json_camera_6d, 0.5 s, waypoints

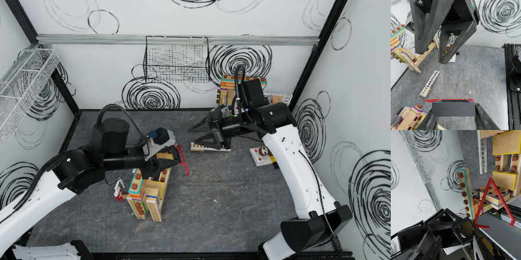R 1 16 644, -90 24 37, 41 77 49, 36. L -67 69 635, 83 1 56, 32 82 -48, 42. Camera 897, 1 -64 -77
{"right": {"position": [0.001, 0.016, 0.644], "rotation": [0.163, -0.590, 0.791, 0.407, 0.770, 0.491], "gripper": 0.036}, "left": {"position": [-0.067, 0.069, 0.635], "rotation": [0.464, -0.575, -0.674, 0.315, 0.818, -0.481], "gripper": 0.042}}

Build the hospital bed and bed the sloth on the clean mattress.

{"right": {"position": [0.032, -0.074, 0.669], "rotation": [-0.063, -0.942, 0.331, 0.252, 0.306, 0.918], "gripper": 0.036}, "left": {"position": [-0.110, -0.013, 0.698], "rotation": [0.430, -0.859, -0.277, 0.758, 0.510, -0.406], "gripper": 0.000}}
